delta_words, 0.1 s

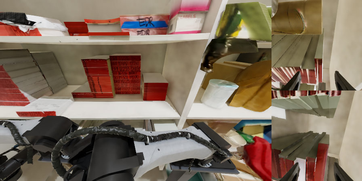R -52 529 225, -13 27 95, -7 -96 26, 60. L -516 474 281, 19 13 97, 5 -99 13, 60. Camera 763, 0 49 87, 100 0 0

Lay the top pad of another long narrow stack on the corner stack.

R left 7 up 6 near 1 tipleft 2 close 1 L right 6 down 2 tipright 2 open 1
